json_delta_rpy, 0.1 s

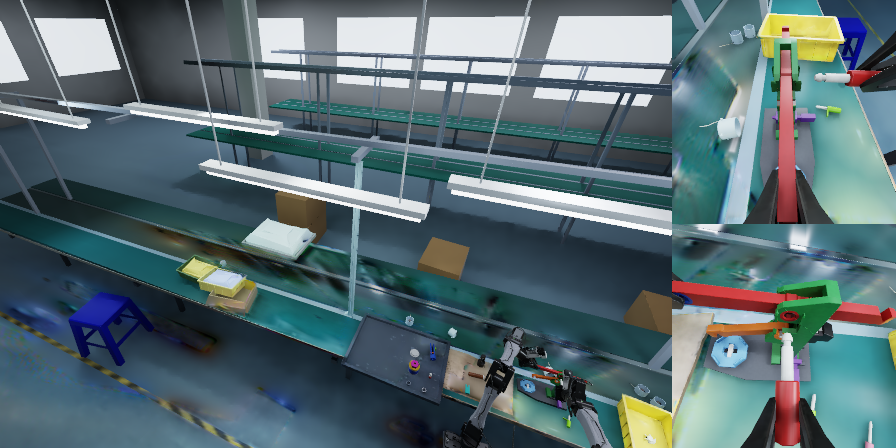R 318 -232 201, 74 -16 -66, -7 -98 16, 17. L 426 -130 199, -7 -85 -53, -100 9 -1, 12. Camera -861 589 1754, 80 25 -54, 30 -95 0

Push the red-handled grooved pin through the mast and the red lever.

{"right": {"position": {"x": 1.5, "y": -0.5, "z": -0.8}, "rotation": {"roll": 0.0, "pitch": 0.4, "yaw": 0.1}, "grip": 0.00}, "left": {"position": {"x": 0.0, "y": 0.1, "z": -0.9}, "rotation": {"roll": 0.3, "pitch": 0.1, "yaw": 0.1}, "grip": 0.07}}
